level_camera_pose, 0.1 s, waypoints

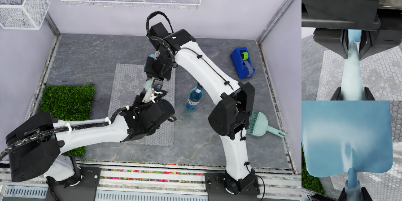R -2 632 401, -38 92 5, 91 38 -16, 19. L -14 635 339, -1 42 91, 93 34 -15, 28. Camera 790, 0 90 43, 100 0 0
R499658350462592505591538484019 L497659335499542591593534485028

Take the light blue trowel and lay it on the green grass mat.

R500658350463593505591537483000 L497661335501543590593533484000
